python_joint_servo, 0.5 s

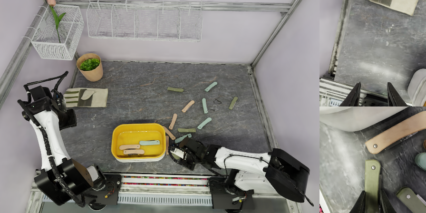R joints 60 75 26 -18 -3 -7, 121 -80 17, 15 37 -91, 92 -39 0, 23. L joints 32 73 69 -73 3 13, 215 427 192, 23 8 -97, 31 -95 0, 40. Camera -96 43 936, 48 -1 -88, 2 -100 2
right.servo_j([1.039, 1.310, 0.454, -0.310, -0.051, -0.123])
right.gripper.move(0.023)
left.servo_j([0.564, 1.267, 1.213, -1.269, 0.060, 0.233])
left.gripper.move(0.040)

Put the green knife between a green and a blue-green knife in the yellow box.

right.servo_j([1.035, 1.116, 0.590, -0.645, -0.048, -0.130])
right.gripper.move(0.003)
